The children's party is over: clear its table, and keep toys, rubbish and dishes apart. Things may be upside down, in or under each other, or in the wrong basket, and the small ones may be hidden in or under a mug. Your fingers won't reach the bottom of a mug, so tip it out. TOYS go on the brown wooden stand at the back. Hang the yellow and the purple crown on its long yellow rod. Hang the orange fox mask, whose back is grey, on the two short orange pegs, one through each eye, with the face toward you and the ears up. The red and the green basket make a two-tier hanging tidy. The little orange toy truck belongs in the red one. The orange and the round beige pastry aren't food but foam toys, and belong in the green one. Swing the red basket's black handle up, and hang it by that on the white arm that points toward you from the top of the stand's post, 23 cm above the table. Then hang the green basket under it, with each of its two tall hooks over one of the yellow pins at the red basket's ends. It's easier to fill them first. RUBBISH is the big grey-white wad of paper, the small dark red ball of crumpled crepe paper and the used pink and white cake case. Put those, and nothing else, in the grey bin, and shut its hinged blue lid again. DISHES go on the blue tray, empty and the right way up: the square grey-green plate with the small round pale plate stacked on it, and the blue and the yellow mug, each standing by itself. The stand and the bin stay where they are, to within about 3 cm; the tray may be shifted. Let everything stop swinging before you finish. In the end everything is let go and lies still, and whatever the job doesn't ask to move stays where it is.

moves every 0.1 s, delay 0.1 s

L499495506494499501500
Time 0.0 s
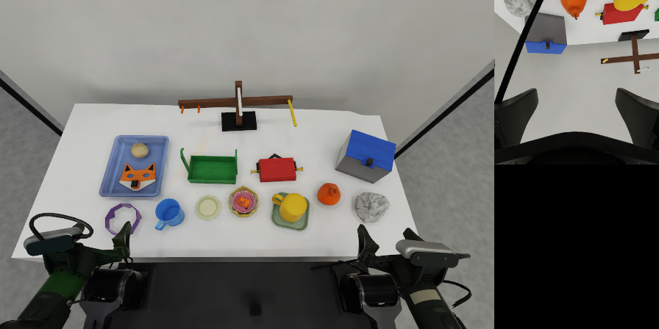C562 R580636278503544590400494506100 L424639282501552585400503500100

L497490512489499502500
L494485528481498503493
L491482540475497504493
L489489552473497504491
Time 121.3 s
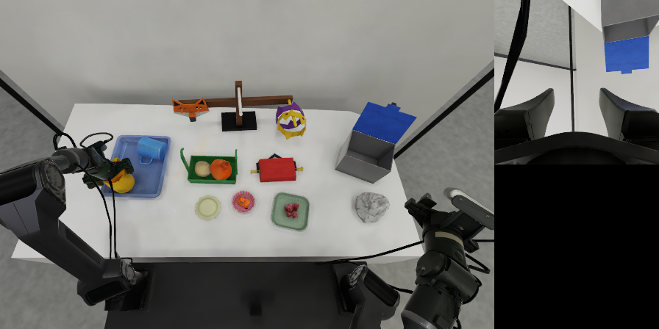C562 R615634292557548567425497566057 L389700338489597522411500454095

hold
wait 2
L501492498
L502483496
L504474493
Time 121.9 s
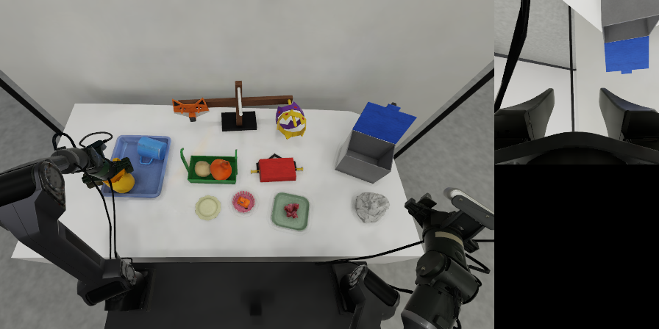C562 R615634292557548567425497566057 L389698339488596523411500454095

L506470490498499499500
L507467494497496495500
L507466499497493493500
L507469511498488488500
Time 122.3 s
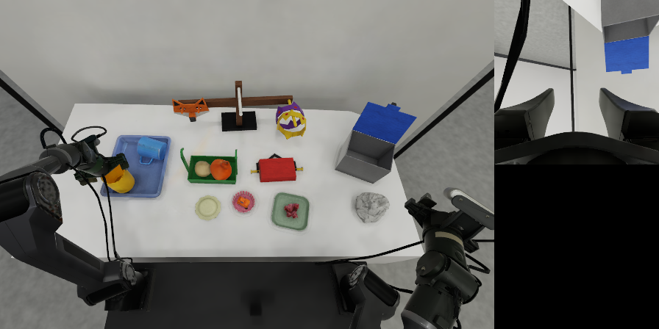C562 R615634292557548567425497566057 L389688337488597523412501453095

L508475519498485485500
L513486530498479478500
L518498537497475472500
L521505540496474468500
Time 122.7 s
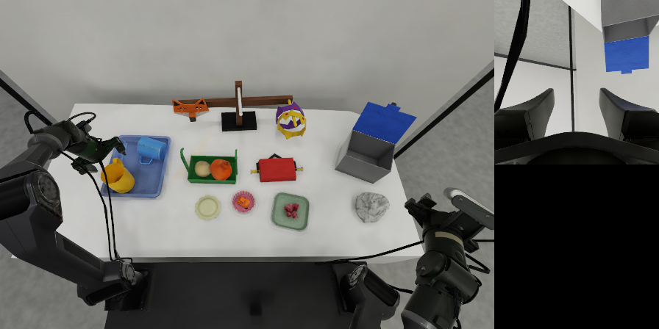C562 R615634292557548567425497566057 L392679346500598522422513439095

L523506541495475467500
L523507539495478469505
L522507535496481471505
L518515528496484475500
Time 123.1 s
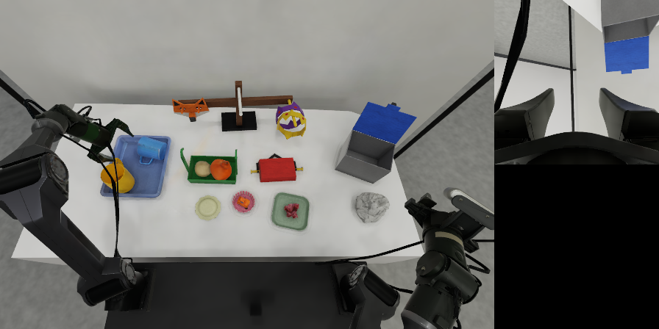C562 R615634292557548567425497566057 L398682360525594522449532420098

L515521523495486478500
L510524516495488483500
L508523510495491487500
L505513505497495492500
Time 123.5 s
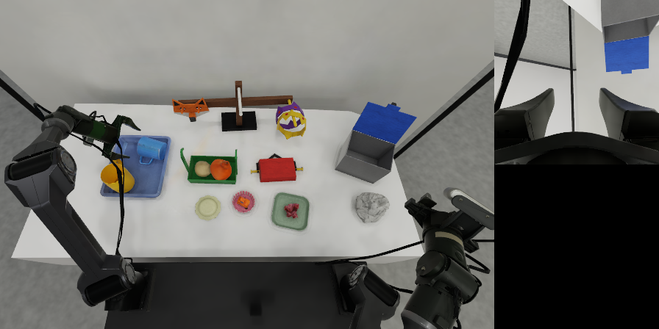C562 R615634292557548567425497566057 L403691367541588523472536411099

L503505503499497495500
L502499502500499497500
L501498502
L501499502
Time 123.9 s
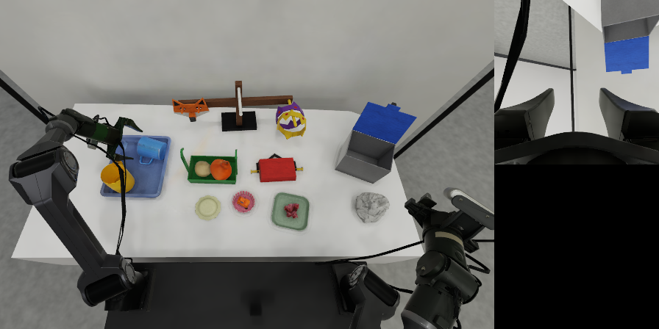C562 R615634292557548567425497566057 L403692367542588522474536410099

L501498502
hold
hold
hold
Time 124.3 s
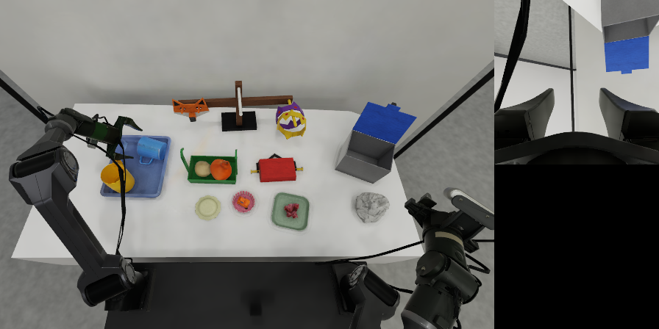C562 R615634292557548567425497566057 L403692368543587523475537410099

hold
hold
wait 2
L504509502
L508518505
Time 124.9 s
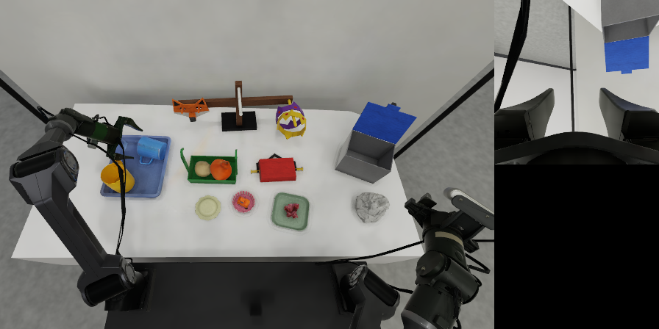C562 R615634292557548567425497566057 L403692368544587523475536410099

L510525507
L513528509
L515530510
L517531510
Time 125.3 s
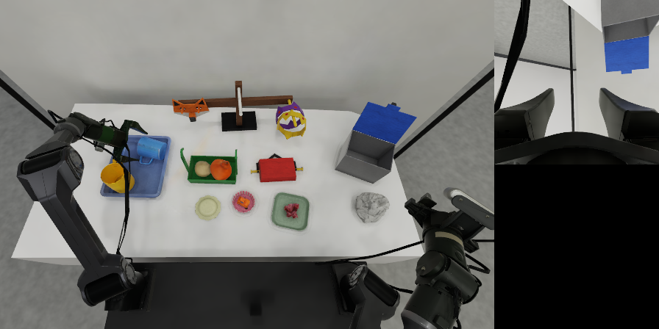C562 R615634292557548567425497566057 L406699369545587522476535409099

L514527508
L512522506
L507513504501500501460
L503506502501500501460
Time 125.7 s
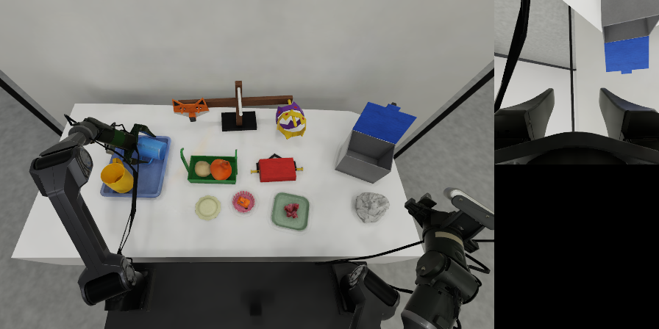C562 R615634292557548567425497566057 L411707371545587522476535409092

L502503501501500501460
L501503501501501501460
L501503500501501501460
L501502500501501502460
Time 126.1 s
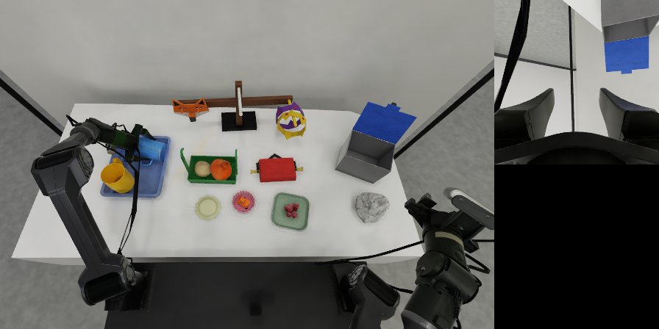C562 R615634292557548567425497566057 L411707372545586522477535409075

L501491500
L501479500
L501470499
L500463500
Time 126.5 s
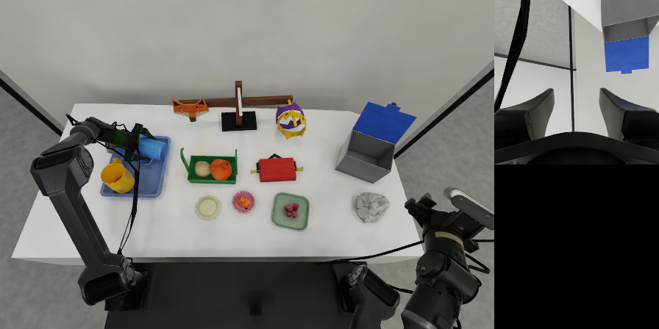C562 R615634292557548567425497566057 L411705372544587523476536410075

L501472498
L501483498
L501490499
L500492500
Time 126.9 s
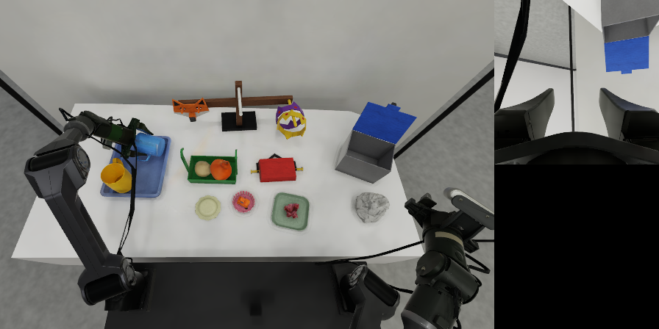C562 R615634292557548567425497566057 L411699372544587523476536410075

L501492500
L501492500
L500493500
L500495501
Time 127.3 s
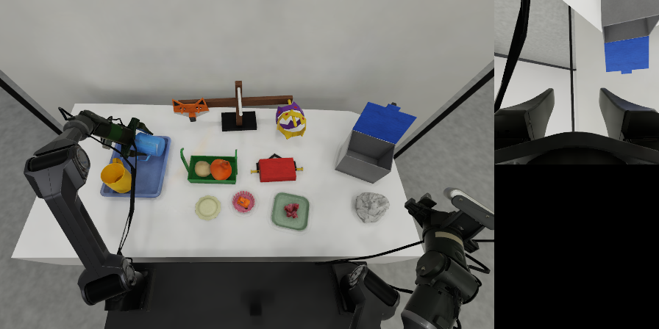C562 R615634292557548567425497566057 L411698372544587523476536410075

L500497500
hold
hold
hold
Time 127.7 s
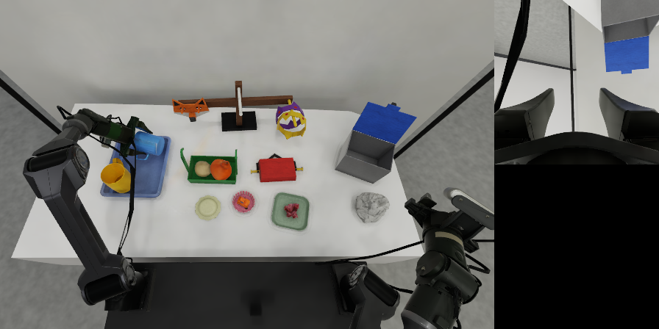C562 R615634292557548567425497566057 L411697372544587523475536410075

hold
L505491499503500501490
L510481499507501503490
L517472503514502506490
L521467508521502509490
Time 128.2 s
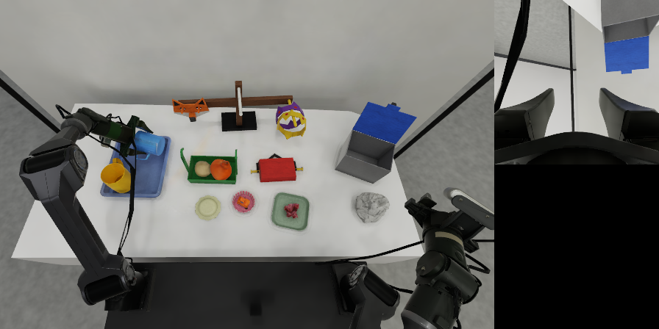C562 R615634292557548567425497566057 L413693371543587525474538411075

L522475517525502514490
L521484523527501519490
L515497523527500526490
L510504520525498532490
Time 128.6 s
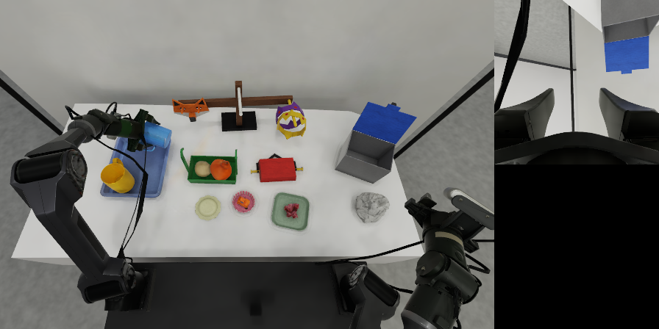C562 R615634292557548567425497566057 L422684376531583546463555426075

L502504511524497540490
L497499503524496546490
L490492493521497549490
L483487486518495551490
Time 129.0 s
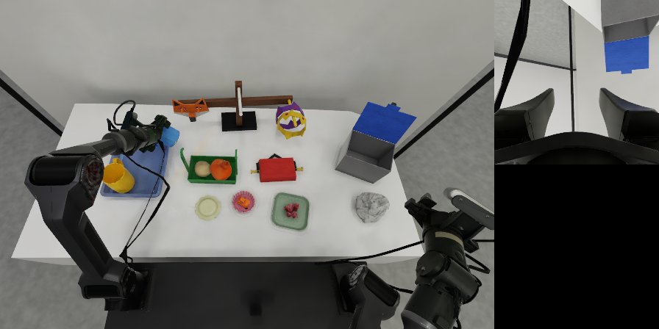C562 R615634292557548567425497566057 L426686378494571570435550443075

L475493483511493546490
L472500484507492543490
L472514487501492537490
L472524488498491532490
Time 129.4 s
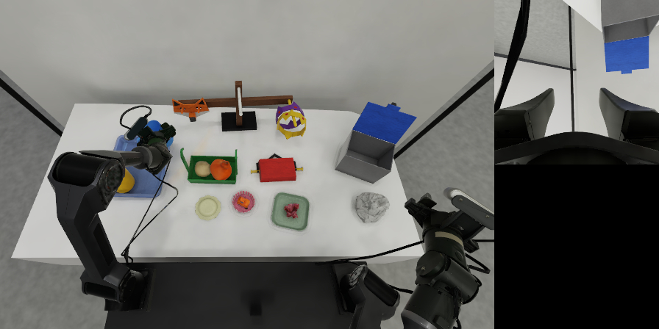C562 R615634292557548567425497566057 L421684375464554576421525444075

L477523491497493525490
L481516495498494519490
L487506499500496512490
L491500500501497507490
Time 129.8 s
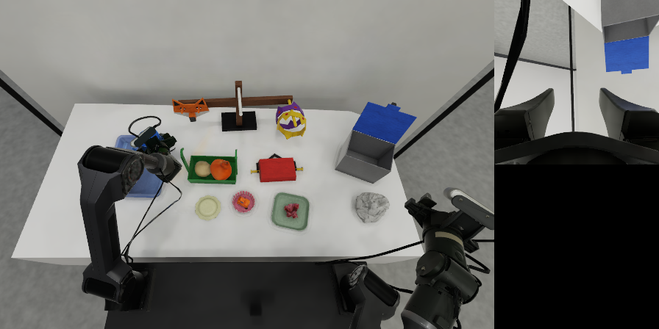C562 R615634292557548567425497566057 L415692372448546572420503440075

L494498500501498505490
L495498500501498504490
L495498499501498504490
L495498499501498503490
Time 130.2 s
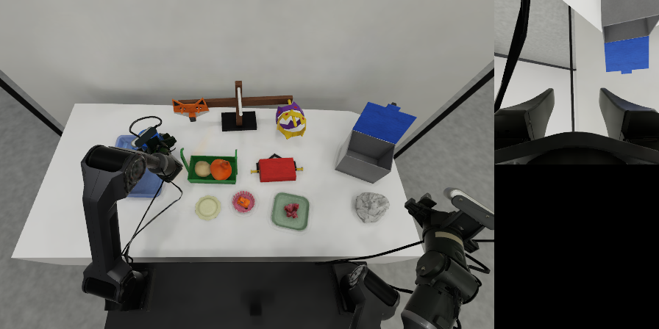C562 R615634292557548567425497566057 L415692372446545571421501439075

L496499499501499503490
L497499500
hold
hold
